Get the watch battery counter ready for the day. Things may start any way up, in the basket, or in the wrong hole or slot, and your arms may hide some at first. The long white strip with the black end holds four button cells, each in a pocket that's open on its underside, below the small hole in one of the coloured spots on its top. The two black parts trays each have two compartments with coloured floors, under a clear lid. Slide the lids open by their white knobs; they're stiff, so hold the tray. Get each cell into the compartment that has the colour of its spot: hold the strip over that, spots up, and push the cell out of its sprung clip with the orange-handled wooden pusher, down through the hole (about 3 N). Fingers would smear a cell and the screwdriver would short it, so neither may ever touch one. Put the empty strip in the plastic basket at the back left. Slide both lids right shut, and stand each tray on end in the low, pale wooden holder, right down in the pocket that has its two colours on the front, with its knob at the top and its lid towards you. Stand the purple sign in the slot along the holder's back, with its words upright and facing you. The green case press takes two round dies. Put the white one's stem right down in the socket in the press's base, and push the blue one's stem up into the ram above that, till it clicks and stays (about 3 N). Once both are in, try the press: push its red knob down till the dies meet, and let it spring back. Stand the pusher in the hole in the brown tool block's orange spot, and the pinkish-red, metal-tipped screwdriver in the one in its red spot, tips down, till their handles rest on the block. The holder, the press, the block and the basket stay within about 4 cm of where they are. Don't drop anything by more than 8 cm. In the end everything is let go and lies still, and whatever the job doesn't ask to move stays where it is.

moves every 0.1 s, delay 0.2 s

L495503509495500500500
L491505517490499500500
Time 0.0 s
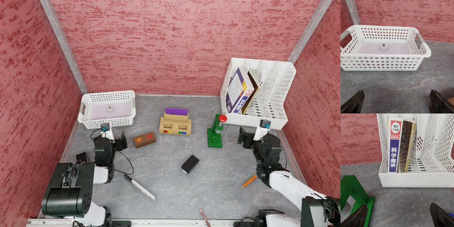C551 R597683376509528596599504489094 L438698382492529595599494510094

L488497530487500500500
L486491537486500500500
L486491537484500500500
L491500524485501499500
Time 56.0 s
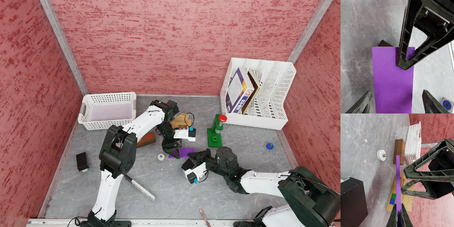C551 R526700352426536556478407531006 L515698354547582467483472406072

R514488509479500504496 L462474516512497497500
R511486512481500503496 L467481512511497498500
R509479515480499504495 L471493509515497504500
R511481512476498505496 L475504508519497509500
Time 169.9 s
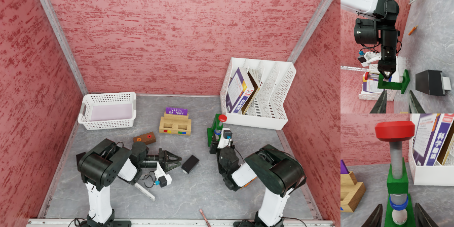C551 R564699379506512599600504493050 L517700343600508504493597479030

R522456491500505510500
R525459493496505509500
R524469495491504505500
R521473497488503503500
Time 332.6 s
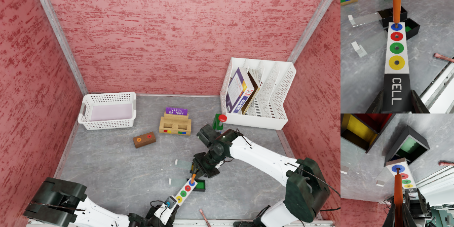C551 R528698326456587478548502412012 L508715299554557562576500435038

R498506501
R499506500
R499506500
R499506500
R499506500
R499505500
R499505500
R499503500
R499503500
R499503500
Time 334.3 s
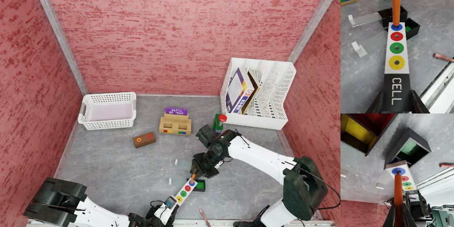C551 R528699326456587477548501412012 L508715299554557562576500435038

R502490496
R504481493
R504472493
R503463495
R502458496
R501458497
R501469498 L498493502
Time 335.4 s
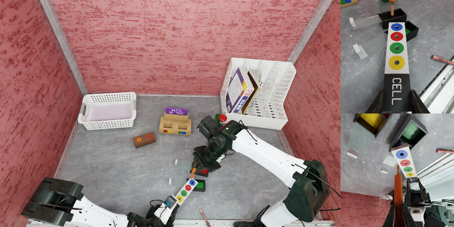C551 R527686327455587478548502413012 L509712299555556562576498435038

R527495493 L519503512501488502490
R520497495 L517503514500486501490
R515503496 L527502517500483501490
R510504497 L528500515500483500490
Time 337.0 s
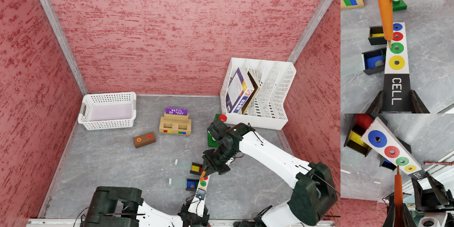C551 R537691326457587475548499412012 L535712306532557576593497463038

R502495498 L492507504502498503490
R502495498 L491506505502498503490
R503495498 L492506504502498503490
R503495498 L492505504502498503490
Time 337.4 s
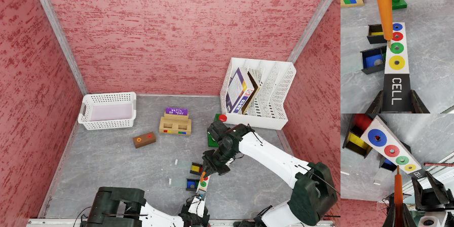C551 R537692326457587475548499412012 L535713306532557576593497463038

R503494498 L491505504501498503490
R503494498 L492505504501499503490
R503494498 L492505504501499503490
R503494498 L492505504502499503490
R503494498 L491505504501499503490
R503495498 L491505504501499504490
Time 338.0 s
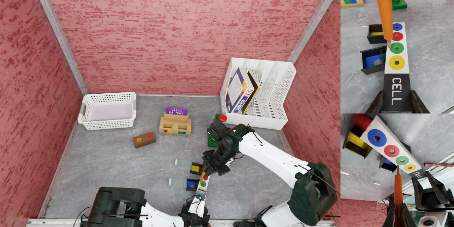C551 R537692326457587475548499412012 L535713306532556576593497463038

R502498498 L490505504502499504490
R502500498 L490505504502499504490
R501501498 L490505504501499504490
L490505504501499504490
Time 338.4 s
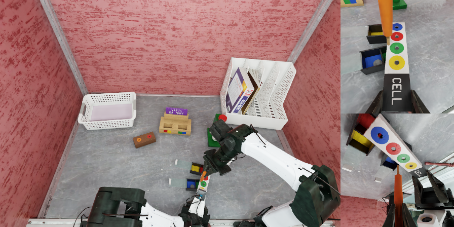C551 R538691326456587477549502413012 L536713306532556576593496463038

L490505504502499504490
L490506504502499504490
L490505504501499504490
L490505504501499504490
L490506504502499504490
L490505504502499504490
L490506504502499504490
L490505504501499504490
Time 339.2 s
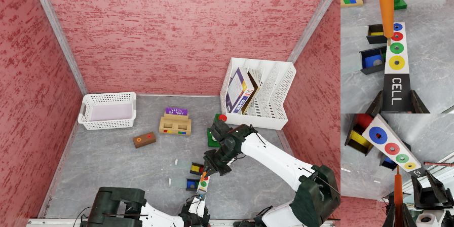C551 R538691325456587477549501413012 L536713306532556576593496463038

L490506504501499504490
L490506504502499504490
L490506504502499504490
L490506504502499504490
L490506504501499504490
L490506504502499504490
L491505504501499504490
L492504504501499504490
L492504504501499504490
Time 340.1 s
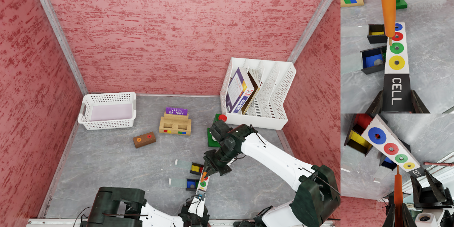C551 R538691325456587477549501413012 L535713306532556576593496463038

L492504504501499504490
L492504503501499504490
L492504503501499504490
L493504503501499503490
L494504502501499503490
L494504502501499503490
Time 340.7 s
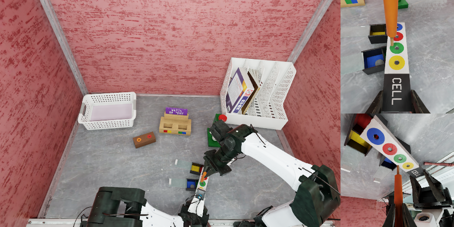C551 R538691325456587477549501413012 L535713307531557576593497464038

L494503502501499503490
L494503502
L494503502
L495503502
L495503502
L495503502
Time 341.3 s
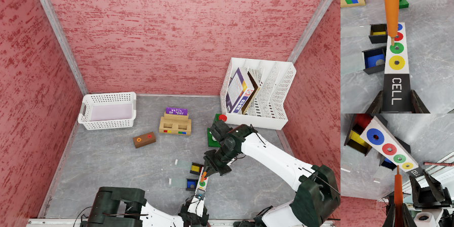C551 R538691325456587477549501413012 L534713307531557576593498464038

L495503502
L495503502
L495503502
L496503502
L497502501
L498501501
L498501500
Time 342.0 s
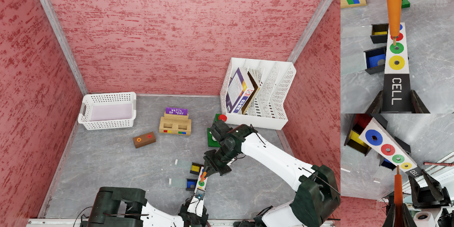C551 R538691325456587477549501413012 L534714307530557577593499464038

L498501500
L498501500
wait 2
R501502500
R502504500
R503506500
R502507502
R501506504
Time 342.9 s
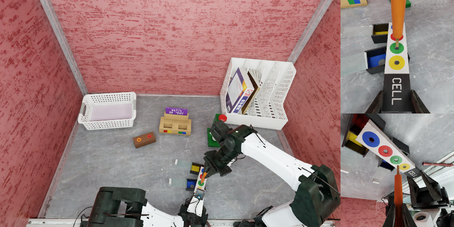C551 R539692324456587476549500413012 L533714307529557577594500465038

R499504505
R498503506
R497503507
R498505505
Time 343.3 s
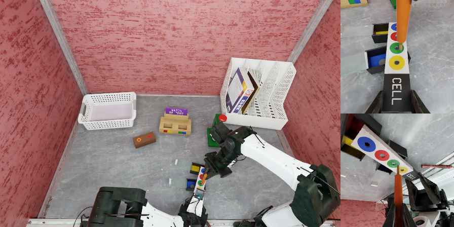C551 R539694324457587475548499412012 L533714307529557577594500465038

R499506504
R500507503
R501509503 L502499500
R501510503 L502498500
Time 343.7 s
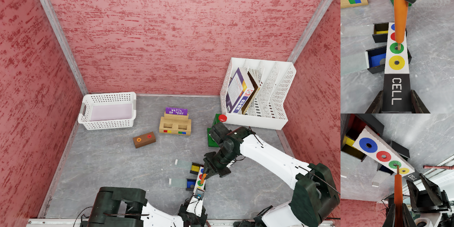C551 R539695325456586475548500412012 L533715307529557577594501465038

R500500500500500500490 L502498500
L502498500
L502498500
L502498500
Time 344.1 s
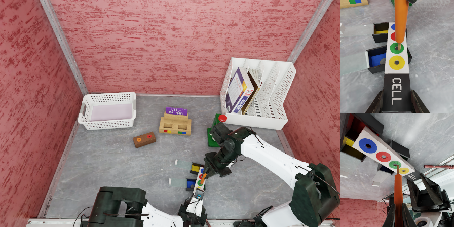C551 R539695325454586475547499412012 L533715307528557577594501465038

R500498499 L502500500
R500495499502499498490 L501501501
R500494498
R498494501
R498493505
R497493508
R498495507
R499497505
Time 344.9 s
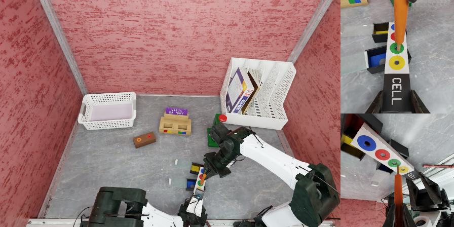C551 R538694325456586475548499412012 L533715307529556577594500465038

R500497504
R500497504
R500497504
R500497504
R500497504
R500497503
R500498502
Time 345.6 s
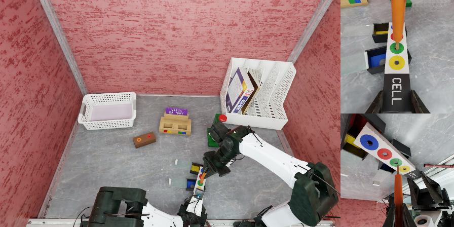C551 R538694325456586475548499412012 L533715308529556577594500465038

hold
hold
hold
R500501501
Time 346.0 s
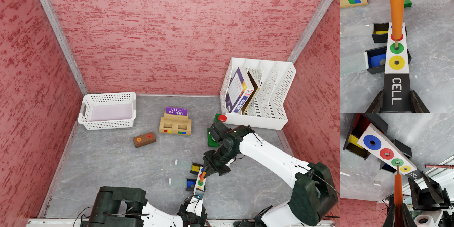C551 R538694326456587476548500412012 L533715308529556577594500465038

R500502502
R500504502
R500505502
R500506503
R499507503
R500509502
R500510501
R501512500
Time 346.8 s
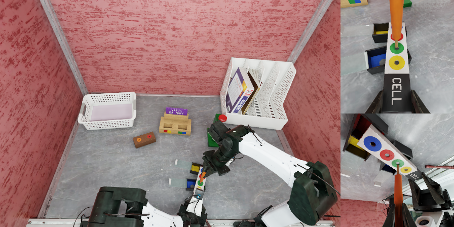C551 R538694326456587476548500412012 L533715308529556577594500465038

R501514500
R501512500
R501512500
R501514500
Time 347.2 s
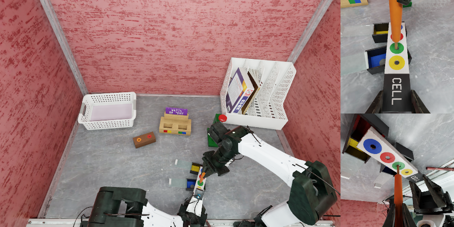C551 R538696326456587476548500412012 L533715308529556577594500465038

R501514500
R501511500
R500508501
R501506500
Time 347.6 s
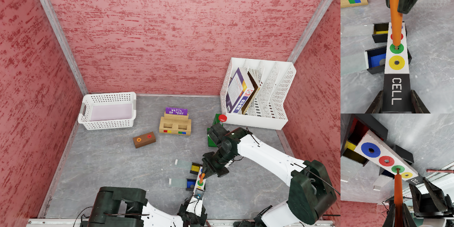C551 R538698326456587476548500412012 L533715308529556577594500465038

R501506500
R501506500
R501506500
R501506500
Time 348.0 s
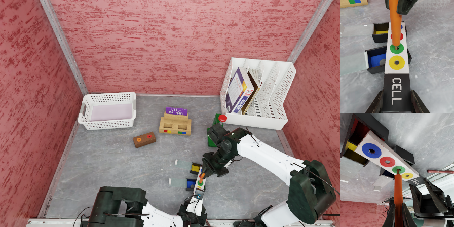C551 R538698327456587476548500412012 L533715308529556577594500465038

R501506500
R501505499
R500503499
hold
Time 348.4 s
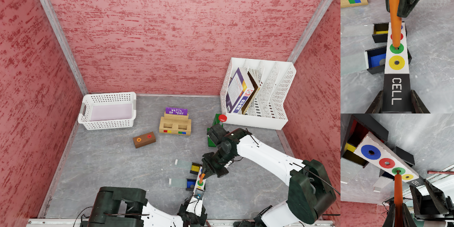C551 R538699327456587476548500412012 L533715308529556577594500465038

hold
hold
hold
R503491496
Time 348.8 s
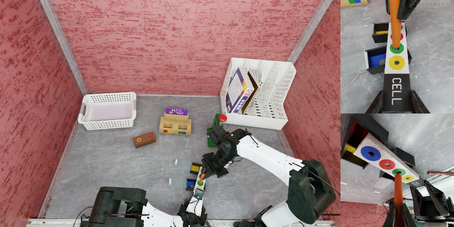C551 R538700327456587476548500412012 L533715308529556577594500465038

R505481493
R505472493
R503462494
R502458495
R501459497
R501471498 L497493501
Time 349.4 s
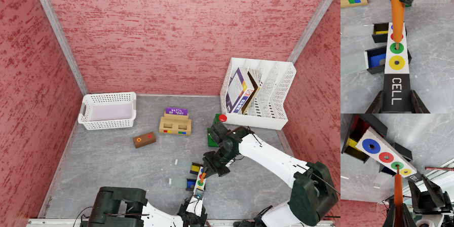C551 R538694326456587476548500412012 L533715308529556577594500465038

R501481499 L494485503
R506491509499504499490 L504484512500494500490
R511493522500507500490 L516484522500488499490
R513494533500510500490 L528489525500486497490
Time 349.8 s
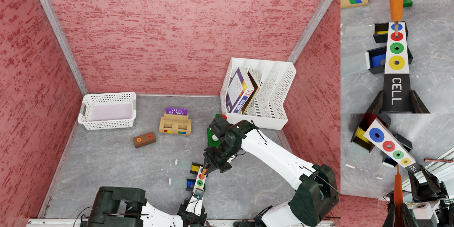C551 R538687327456587477548500412012 L532714308528557577594501465038

R514495537501510500490 L529498523500486498490
R511496534501508500490 L514507514501491500490
R510497529501507500490 L505510507501495501490
R507497523502505501490 L499508503502497500490
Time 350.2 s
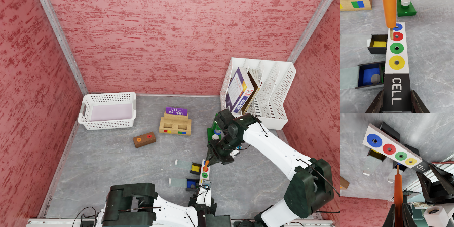C551 R542687337454587481537499407012 L541712315520557579597498477038

R504501515 L500503502
R500504510
R498507507
R499509504
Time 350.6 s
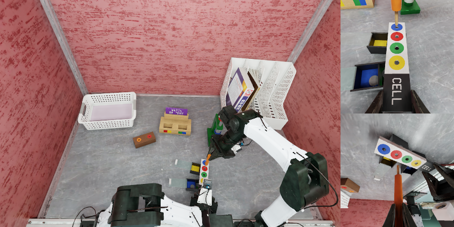C551 R545688343453587484531499405012 L541715317516557581598500480038

R501510500
R501509500
R501508499
R500506500
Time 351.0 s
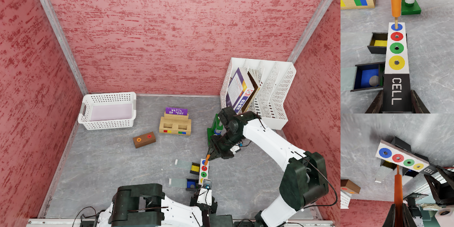C551 R545691343453587484531500405012 L541715317516556581598500481038

R500502500 L502499499
L502499499
R500497502 L502499499
R500497501 L502499499
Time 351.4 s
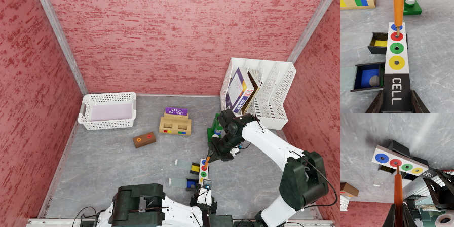C551 R545694343453587484531499405012 L541715317516556581598500481038

R500497500 L502499499
R500497500 L502499499
R500496500
R500496500
R500496500
R500496500
R500496500
R500496500
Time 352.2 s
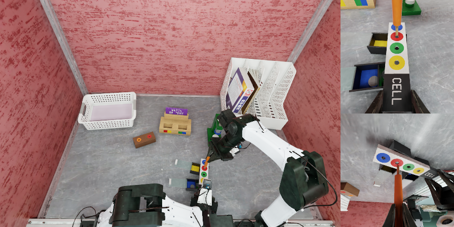C551 R545694343453587484531500405012 L541715317516556581598499481038

R500497500
R500496500
R500497500
R500497500
R500497500
R500497500
R500497500
R500497500
R500498500
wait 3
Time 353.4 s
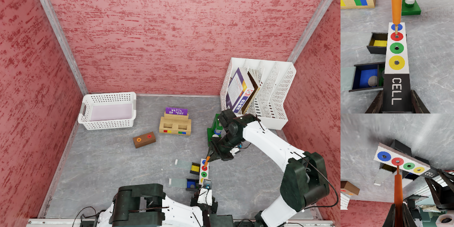C551 R545693343453587485532501405012 L541715317516556581598499481038

R501502500
R501504501
R501505501
R500507501
R500507501
R500508501
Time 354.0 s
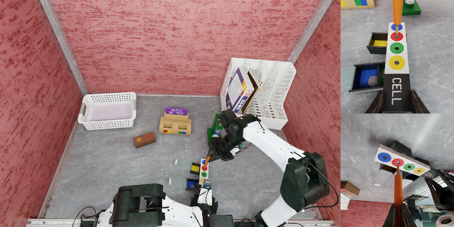C551 R545694343453587485532501405012 L541715317516556581598499481038

R499508501
R499509501
R499510500
R499512500
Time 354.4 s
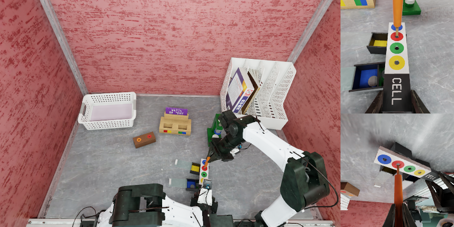C551 R545695343453587486532502405012 L541715317516556581598499481038

R499513500
R499514501
R499513501
R499510501
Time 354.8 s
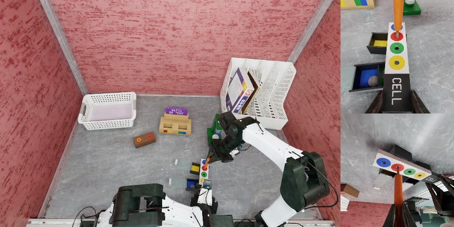C551 R545697343453587486532502405012 L541715317516556581598499481038

R499507501
R499506501
R499506500
R499506500
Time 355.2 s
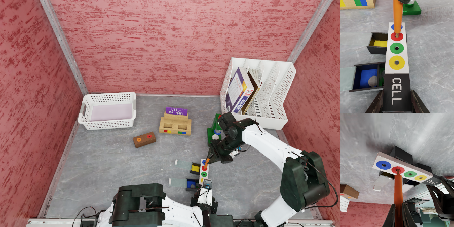C551 R545698343452587486532503405012 L541715317516556581598500481038

R499506500
R499506500
R499506500
R499506500
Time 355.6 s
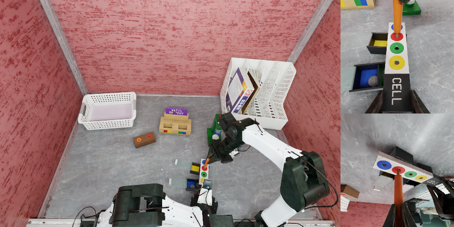C551 R545698343452587487532503405012 L541715317516556581598500481038

R499506500
R499506500
R499504499
R500502499
hold
